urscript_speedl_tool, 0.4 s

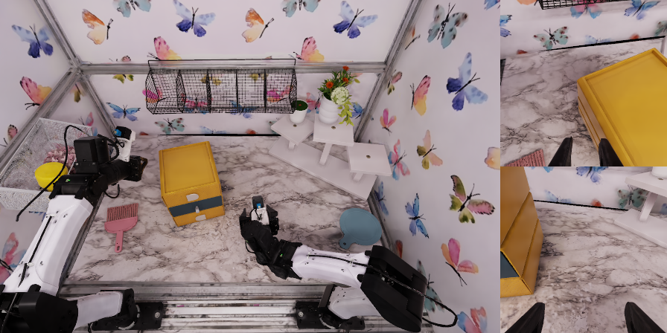R 21 734 396, -13 35 93, 99 -4 15, 68. L -341 594 492, 18 58 79, 98 -3 -20, 21. Camera 893, 0 78 62, 100 0 0

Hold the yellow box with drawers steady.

speedl(in_tool([0.030, -0.137, -0.046, 0.14, -0.03, -0.04]), a=5) # right
rq_move(54) # right
speedl(in_tool([0.034, 0.086, 0.060, -0.05, -0.33, 0.08]), a=5) # left
rq_move(196) # left
